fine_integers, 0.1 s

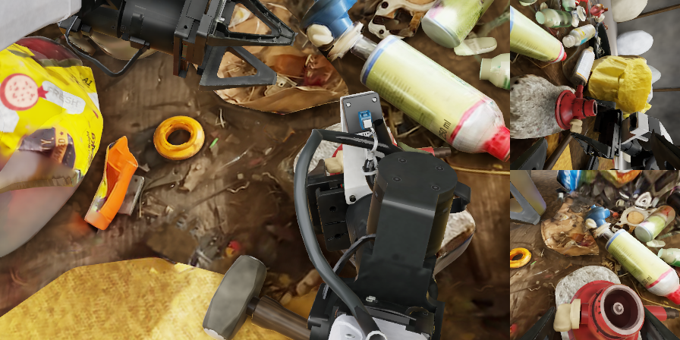R 391 -63 144, 77 43 -47, 52 -85 7, 72. L 432 46 213, 17 -95 -27, -13 -30 95, 91. Camera 55 -174 781, 40 28 -87, 41 -90 -10
39116,-6349,14434,-24101,-7374,-14756,7175,43239,4625,21335,18561,-54,2507,9120

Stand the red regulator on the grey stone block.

38824,-7256,12289,-24883,-7445,-14919,3072,43236,4616,21334,18561,-55,2505,9176
